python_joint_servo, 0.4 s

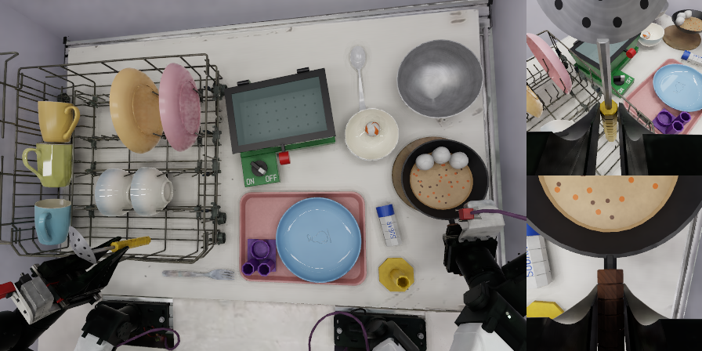R joints -47 71 40 -33 -31 -47, 220 -447 90, 62 8 -78, 12 -99 0, 19. L joints -18 34 47 -21 27 4, 215 157 331, 70 -70 -13, -71 -71 -1, 16. Camera 288 -206 876, 8 19 -98, 0 -98 -19
right.servo_j([-0.822, 1.244, 0.702, -0.584, -0.536, -0.821])
right.gripper.move(0.019)
left.servo_j([-0.311, 0.600, 0.824, -0.363, 0.471, 0.073])
left.gripper.move(0.016)

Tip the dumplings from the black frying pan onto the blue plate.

right.servo_j([-0.900, 1.151, 0.547, -0.370, -0.679, -0.790])
right.gripper.move(0.000)
left.gripper.move(0.000)
